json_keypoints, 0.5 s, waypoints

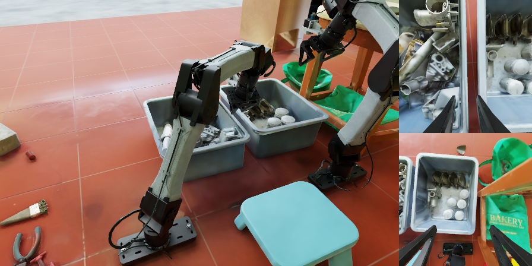R 272 -352 314, 47 1 -88, 1 -100 -1, 95. L 278 -68 173, 37 -4 -93, -10 -100 0, 37. Camera -412 360 647, 75 -31 -58, -38 -92 0
{"right": {"points": [216.1, -353.7, 419.8, 272.1, -295.2, 314.4, 272.7, -409.8, 313.4]}, "left": {"points": [233.7, -63.2, 284.3, 275.7, -96.4, 173.2, 281.2, -39.5, 173.0]}}

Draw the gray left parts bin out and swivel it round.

{"left": {"points": [255.1, -64.3, 244.8, 300.7, -93.7, 134.1, 304.2, -37.0, 135.0]}}
